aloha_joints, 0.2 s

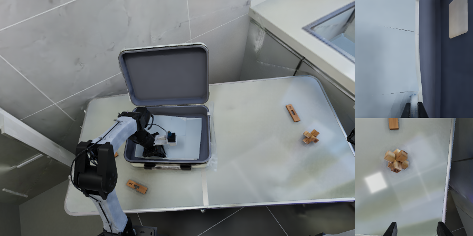R joints -30 98 93 -68 -13 -39, 343 -465 188, 35 6 -93, 18 -98 0, 45. L joints -4 115 79 -65 28 81, 318 206 42, -20 -45 -87, -97 -6 25, 9. Camera 18 -3 874, 50 17 -85, 9 -99 -14
[-0.078, 2.014, 1.386, -1.129, 0.482, 1.412, 0.09, -0.531, 1.714, 1.619, -1.194, -0.234, -0.683, 0.47]

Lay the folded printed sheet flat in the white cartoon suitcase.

[-0.078, 2.014, 1.386, -1.130, 0.482, 1.412, 0.00, -0.525, 1.717, 1.613, -1.179, -0.237, -0.677, 0.47]
